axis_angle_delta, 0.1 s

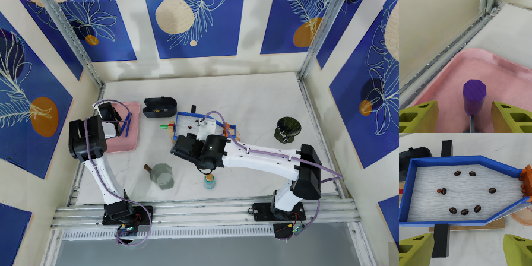R 227 -10 223, 76 5 -65, -11 -97 -20, 59. L 496 486 44, 71 51 -48, 58 -82 -1, 44. Camera -177 -33 935, 52 4 -86, -1 -100 -5

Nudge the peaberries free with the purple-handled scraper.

right position: 1.1 -7.3 2.1; rotation: -0.03 0.97 0.25 9.6; gripper: 6.0
left position: 1.1 0.0 1.2; rotation: 0.16 -0.76 -0.63 2.5; gripper: 4.5
